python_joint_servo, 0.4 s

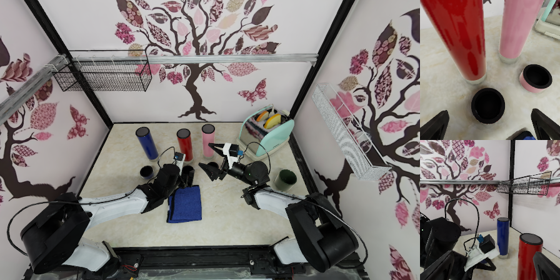R joints 23 85 30 75 -43 15, 303 -53 279, 38 89 24, 92 -39 -2, 91. L joints -43 92 42 16 -19 -13, 348 56 105, 80 -29 -52, -34 -94 -1, 90. Camera -58 -56 798, 64 -1 -77, -2 -100 0
right.servo_j([0.402, 1.490, 0.530, 1.307, -0.743, 0.259])
right.gripper.move(0.091)
left.servo_j([-0.750, 1.598, 0.731, 0.280, -0.334, -0.220])
left.gripper.move(0.090)

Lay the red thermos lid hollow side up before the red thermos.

left.servo_j([-0.748, 1.583, 0.702, 0.224, -0.342, -0.239])
left.gripper.move(0.091)
